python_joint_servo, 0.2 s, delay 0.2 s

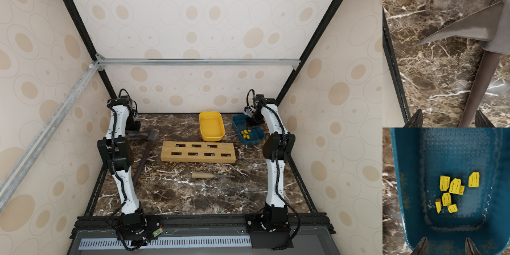R joints -2 144 145 -82 0 -18, 514 -327 109, 15 1 -99, 26 -97 3, 41. L joints 9 125 124 -82 -5 13, 436 393 157, 9 10 -99, -4 -99 -11, 55. Camera -127 72 886, 64 -2 -77, -2 -100 1
right.servo_j([-0.042, 2.513, 2.533, -1.435, -0.006, -0.312])
right.gripper.move(0.041)
left.servo_j([0.161, 2.186, 2.161, -1.438, -0.090, 0.220])
left.gripper.move(0.055)

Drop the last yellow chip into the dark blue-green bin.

right.servo_j([-0.042, 2.508, 2.557, -1.438, -0.007, -0.312])
right.gripper.move(0.042)
left.gripper.move(0.056)
